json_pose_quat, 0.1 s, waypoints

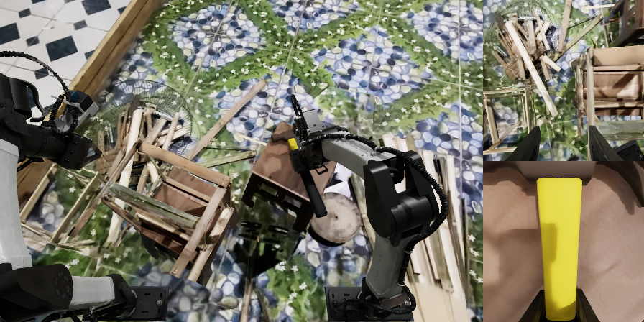R 398 -178 266, 21 5 -98, 26 -97 0, 30. L 305 355 537, 37 -19 -91, -45 -89 1, 47. Camera -13 3 1115, 45 1 -89, 0 -100 -1
{"right": {"position": [0.398, -0.178, 0.266], "rotation": [0.014, -0.985, -0.129, -0.109], "gripper": 0.030}, "left": {"position": [0.305, 0.355, 0.537], "rotation": [0.052, 0.951, -0.226, 0.206], "gripper": 0.047}}

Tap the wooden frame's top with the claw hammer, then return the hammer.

{"right": {"position": [0.398, -0.178, 0.268], "rotation": [0.014, -0.985, -0.134, -0.111], "gripper": 0.058}, "left": {"position": [0.306, 0.355, 0.538], "rotation": [0.048, 0.952, -0.220, 0.207]}}
